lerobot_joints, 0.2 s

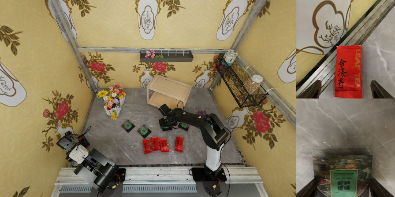R joints 38 112 74 -40 6 25, 331 -76 23, 24 5 -97, 20 -98 0, 75. L joints 59 66 26 -15 11 15, 167 531 54, 45 40 -80, 66 -75 0, 76. Camera -116 71 883, 64 -1 -77, -1 -100 0
{"right_j1.pos": 38.0, "right_j2.pos": 111.5, "right_j3.pos": 74.4, "right_j4.pos": -39.8, "right_j5.pos": 6.3, "right_j6.pos": 25.1, "right_grip.pos": 83, "left_j1.pos": 59.4, "left_j2.pos": 66.1, "left_j3.pos": 26.4, "left_j4.pos": -15.1, "left_j5.pos": 11.0, "left_j6.pos": 14.6, "left_grip.pos": 84}

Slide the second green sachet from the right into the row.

{"right_j1.pos": 37.8, "right_j2.pos": 112.6, "right_j3.pos": 74.1, "right_j4.pos": -38.4, "right_j5.pos": 6.3, "right_j6.pos": 25.0, "right_grip.pos": 99, "left_j1.pos": 56.6, "left_j2.pos": 68.1, "left_j3.pos": 24.9, "left_j4.pos": -10.7, "left_j5.pos": 8.4, "left_j6.pos": 13.0, "left_grip.pos": 83}
